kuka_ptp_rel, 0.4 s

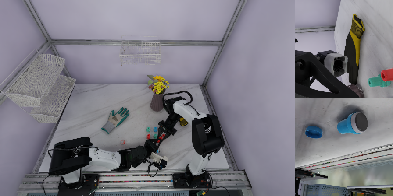R joints 18 100 72 -84 -34 49, 189 -139 120, -48 45 -76, -64 -77 -5, 25. L joints -78 103 41 44 -27 82, 170 -129 125, 63 -73 -26, -16 21 -96, 18. Camera -128 -52 866, 64 -1 -77, -1 -100 1

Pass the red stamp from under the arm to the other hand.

R: PTP_REL {A1 -0.07, A2 0.12, A3 0.24, A4 -0.31, A5 -0.11, A6 0.09}
R: GRIP(39.4)
L: PTP_REL {A1 0.31, A2 0.24, A3 -0.04, A4 0.27, A5 0.06, A6 0.07}
L: GRIP(0.0)
